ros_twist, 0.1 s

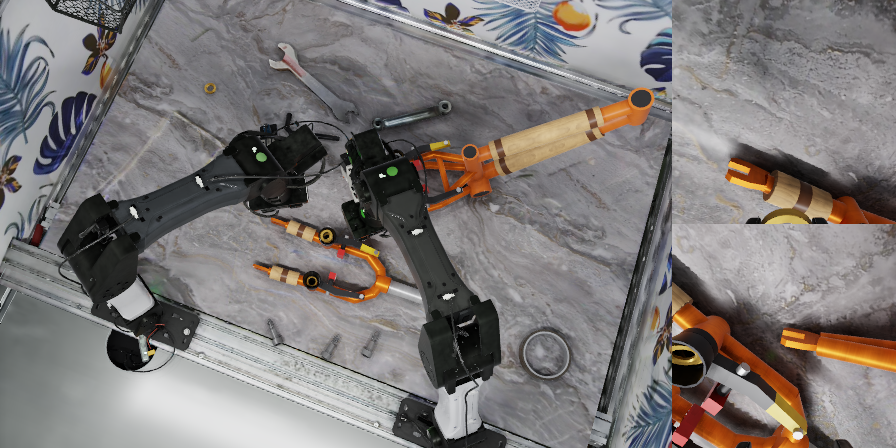R 292 -34 115, -4 7 -100, 69 -72 -8, 40. L 289 126 103, 13 -5 -99, 48 -87 10, 24. Camera 15 -73 1181, 23 8 -97, 35 -94 0

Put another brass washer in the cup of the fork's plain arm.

right_twist: {linear: {x: 0.000, y: 0.000, z: 0.000}, angular: {x: 0.00, y: 0.00, z: 0.00}}
right_gripper: {position: 0.040}
left_twist: {linear: {x: -0.110, y: -0.086, z: 0.026}, angular: {x: -0.04, y: -0.05, z: -0.03}}
left_gripper: {position: 0.020}
